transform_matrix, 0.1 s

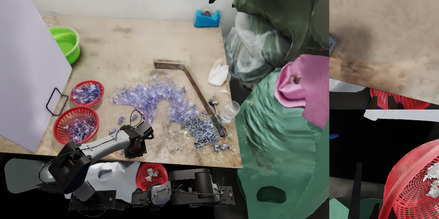R 25 -13 -75, 21 3 -98, 95 24 21, 10. L 200 76 43, -1 1 -100, 21 -98 -2, 14. Camera -81 -49 957, 51 -2 -86, -3 -100 1
right matrix: -0.238 0.948 0.210 0.025 0.971 0.237 0.029 -0.013 -0.022 0.211 -0.977 -0.075; gripper: 0.010
left matrix: 0.977 0.212 -0.012 0.200 0.212 -0.977 0.014 0.076 -0.009 -0.017 -1.000 0.043; gripper: 0.014

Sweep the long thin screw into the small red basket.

right matrix: -0.237 0.948 0.210 0.025 0.971 0.237 0.028 -0.013 -0.023 0.210 -0.977 -0.076; gripper: 0.002
left matrix: 0.961 -0.277 -0.006 0.230 -0.277 -0.961 0.013 0.125 -0.010 -0.010 -1.000 0.044
